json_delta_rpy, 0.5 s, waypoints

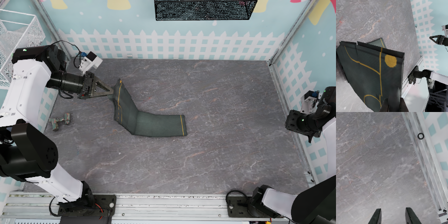R 267 -444 155, 38 -13 -92, -34 -94 0, 32. L 329 217 262, 12 -83 -54, -27 -55 79, 11. Camera -43 23 781, 50 -1 -87, 1 -100 1

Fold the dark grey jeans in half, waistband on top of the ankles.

{"right": {"position": {"x": -0.6, "y": -0.3, "z": -0.8}, "rotation": {"roll": 0.2, "pitch": -0.3, "yaw": -0.1}}, "left": {"position": {"x": -4.2, "y": 20.0, "z": -32.0}, "rotation": {"roll": 1.0, "pitch": 4.6, "yaw": -0.2}, "grip": 0.00}}
